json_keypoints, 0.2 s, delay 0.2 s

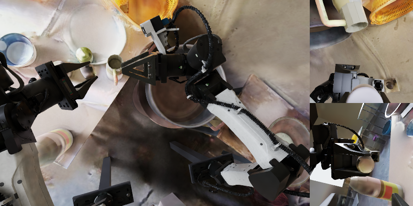R 422 93 282, 9 99 -7, 37 -10 -92, 63. L 426 181 274, 40 -79 -46, 91 27 32, 33. Camera 331 145 714, -1 -24 -97, -18 -96 24
{"right": {"points": [410.9, -26.1, 290.1, 406.9, 97.1, 320.3, 437.4, 89.1, 243.7]}, "left": {"points": [378.2, 276.4, 329.3, 450.1, 188.4, 282.5, 402.0, 174.2, 265.4]}}

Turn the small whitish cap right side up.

{"right": {"points": [410.9, -26.1, 290.0, 407.1, 97.1, 319.8, 437.3, 89.1, 244.0]}, "left": {"points": [379.8, 276.1, 332.9, 436.8, 183.6, 281.1, 418.7, 178.4, 274.4]}}
